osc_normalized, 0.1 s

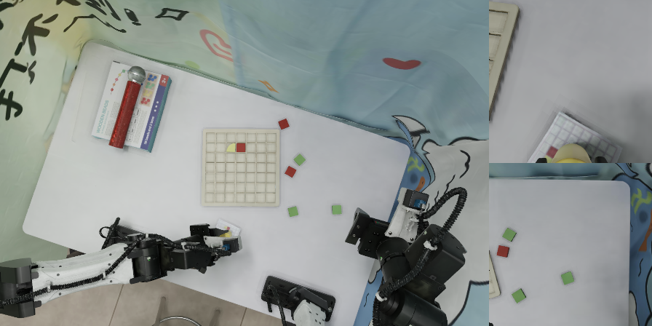R 277 -269 308, 48 2 -88, 4 -100 0, 94. L 103 15 56, 30 -61 -73, -90 -44 0, 29. Camera 272 18 1034, 4 1 -100, 31 -95 0

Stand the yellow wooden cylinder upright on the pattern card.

[0.000, 0.000, 0.000, 0.000, 0.000, 0.000, -1.00, 0.000, 0.001, -0.007, 0.007, 0.006, 0.000, 0.47]
